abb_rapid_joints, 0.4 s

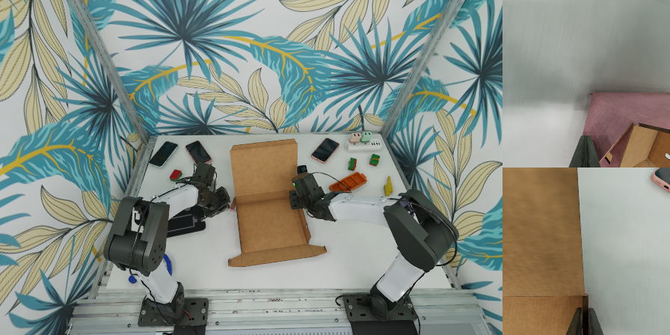R joints 36 97 50 -1 21 21, 372 -110 65, 69 8 -72, 11 -99 0, 5. L joints -14 96 54 -25 21 -40, 333 158 51, 25 -44 -86, 30 -81 50, 0. Camera -128 65 859, 62 0 -78, -2 -100 -2
T_ROB_R: MoveAbsJ [35.7,97.3,49.7,-1.2,20.5,21.1], vmax, fine, tool0;
T_ROB_R: g_MoveTo 4.8;
T_ROB_L: MoveAbsJ [-14.4,96.0,53.7,-24.6,21.1,-40.3], vmax, fine, tool0;
T_ROB_L: g_MoveTo 0.0;

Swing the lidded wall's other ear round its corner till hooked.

T_ROB_R: MoveAbsJ [35.7,97.3,49.7,-1.1,20.5,21.1], vmax, fine, tool0;
T_ROB_R: g_MoveTo 0.0;
T_ROB_L: MoveAbsJ [-15.4,94.0,51.2,-22.8,21.8,-40.5], vmax, fine, tool0;
